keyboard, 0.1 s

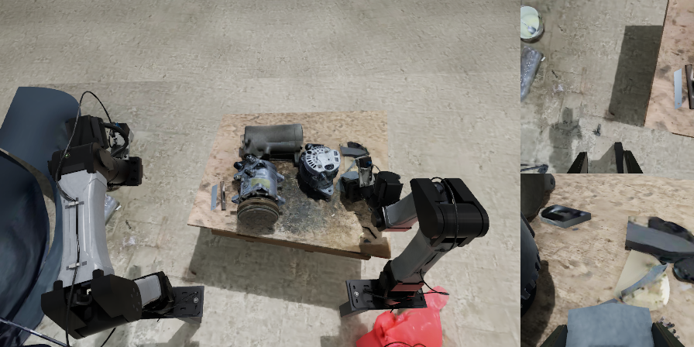R 312 864 501, -24 49 84, 96 0 28, 62. L -329 652 389, -1 89 45, 100 0 3, 26. Camera 901, 0 86 51, 100 0 0

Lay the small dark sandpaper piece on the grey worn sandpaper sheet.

R> f4 s4 k1 x3
